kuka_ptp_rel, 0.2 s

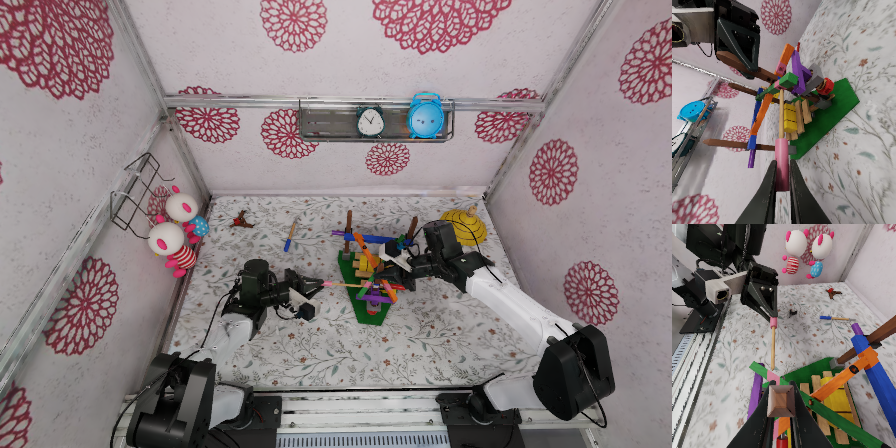R joints 22 85 63 -27 -50 -40, 288 -48 211, 12 86 -50, 99 -12 2, 14. L joints -12 75 28 19 54 85, 282 110 163, 35 -89 -27, -49 7 -87, 15. Camera -93 83 909, 62 -3 -79, -2 -100 2

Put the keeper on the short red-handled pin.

R: GRIP(0.0)
L: PTP_REL {A1 -0.45, A2 0.81, A3 0.55, A4 0.23, A5 -0.25, A6 -0.34}
L: GRIP(12.3)
